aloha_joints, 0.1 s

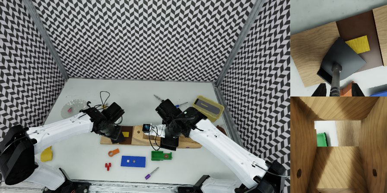R joints 41 73 68 -69 0 -43, 196 -135 177, 20 17 -97, 98 -12 18, 76. L joints -41 87 60 -49 -7 -24, 248 118 90, 25 -6 -97, -28 -96 -1, 34. Camera -110 -51 817, 65 2 -76, 4 -100 1
[-0.715, 1.512, 1.048, -0.862, -0.124, -0.418, 0.36, 0.711, 1.269, 1.193, -1.211, 0.003, -0.757, 0.81]

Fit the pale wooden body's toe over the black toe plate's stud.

[-0.697, 1.532, 1.001, -0.788, -0.121, -0.412, 0.37, 0.711, 1.269, 1.193, -1.211, 0.002, -0.757, 0.38]
